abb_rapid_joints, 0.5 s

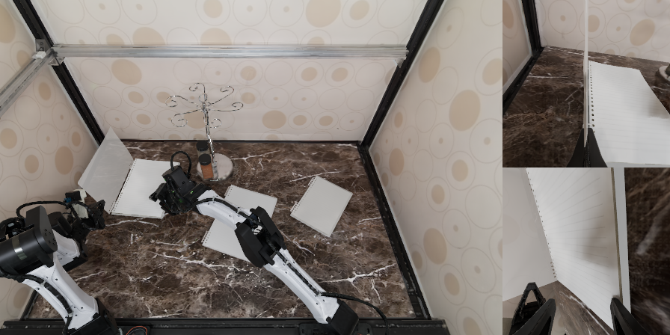R joints 49 160 141 -21 -17 77, 420 255 38, 26 75 -61, -21 -57 -79, 57. L joints 34 112 30 63 41 2, 394 438 65, 96 -15 -25, -10 -98 18, 2. Camera -124 -57 886, 64 -2 -77, -1 -100 1
T_ROB_R: MoveAbsJ [49.4,160.2,140.9,-20.8,-16.8,76.8], vmax, fine, tool0;
T_ROB_R: g_MoveTo 56.7;
T_ROB_L: MoveAbsJ [34.0,111.7,29.9,62.5,41.3,2.1], vmax, fine, tool0;
T_ROB_L: g_MoveTo 1.8;

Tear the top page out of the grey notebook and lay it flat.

T_ROB_R: MoveAbsJ [49.2,154.6,129.1,-15.7,-17.3,76.4], vmax, fine, tool0;
T_ROB_R: g_MoveTo 57.5;
T_ROB_L: MoveAbsJ [32.9,109.8,25.7,64.7,39.3,1.6], vmax, fine, tool0;
T_ROB_L: g_MoveTo 0.0;
